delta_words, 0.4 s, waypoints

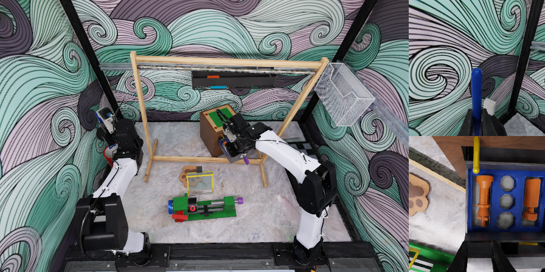R 131 708 515, -13 91 39, 89 -6 45, 24. L -401 543 526, -83 -1 56, 56 0 83, 9. Camera 888, 0 76 65, 100 0 0

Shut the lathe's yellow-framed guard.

R left 71 up 29 near 35 tipaway 5 cw 10 tipleft 6 open 1 L right 0 close 9
